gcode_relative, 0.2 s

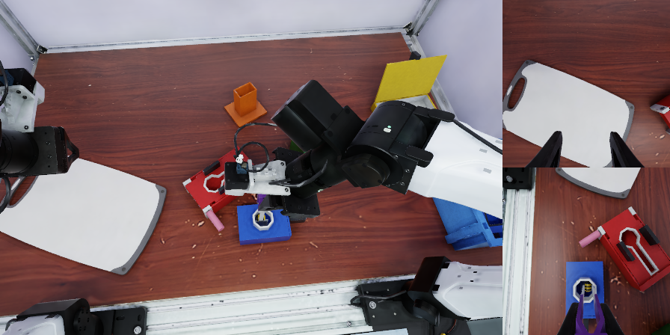R 175 -30 154, 2 53 -85, 100 0 2, 18. L 273 307 197, 47 -1 -88, 0 -100 1, 47. Camera 10 11 617, 44 -5 -90, -9 -100 0

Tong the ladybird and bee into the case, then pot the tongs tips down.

T1 G91 G1 X0.3 Y-0.7 Z14.6 A0.0 B0.0 C0.0 S13.8
T2 G91 G1 X0.0 Y0.0 Z0.0 A0.0 B0.0 C0.0 S47.5
